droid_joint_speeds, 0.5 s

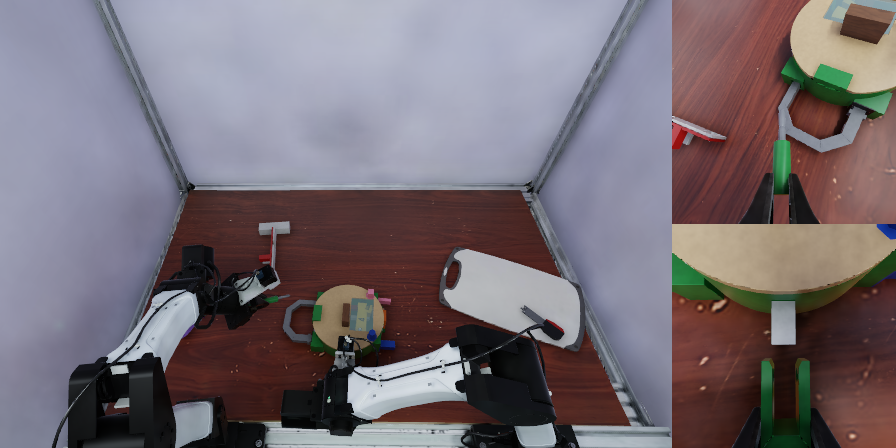R joints 86 115 74 -49 30 91, 100 49 34, 49 -2 -87, -7 -100 -2, 27. L joints 7 70 38 -34 37 67, 267 233 109, 39 -55 -74, -89 -42 -16, 12. Camera -155 47 862, 66 2 -75, 1 -100 -2

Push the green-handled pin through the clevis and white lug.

[0.00, 0.00, 0.00, 0.00, 0.00, 0.00, 1.00, -0.08, 0.15, -0.17, -0.19, 0.43, 0.65, 1.00]
